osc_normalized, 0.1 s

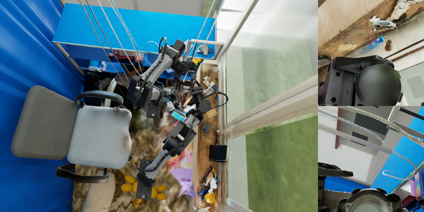R 220 337 412, -32 95 6, 30 16 -94, 58. L 191 341 438, 70 -18 -69, 50 81 29, 93. Camera 63 -113 1335, -3 29 -96, 99 11 0

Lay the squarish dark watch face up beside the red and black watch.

[0.000, 0.000, 0.000, 0.000, 0.000, 0.000, 0.62, 0.027, -0.002, -0.029, -0.003, 0.003, 0.001, -1.00]
